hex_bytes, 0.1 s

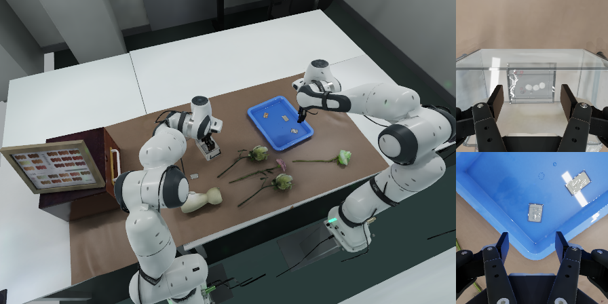R 378 1013 819, 1 100 -1, 21 1 98, 58. L -114 1108 705, 1 100 -1, 55 -1 -84, 67. Camera 1150, 0 86 51, 100 0 0

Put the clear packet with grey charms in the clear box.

80080080080080080056F8017FB7458038077F33B9
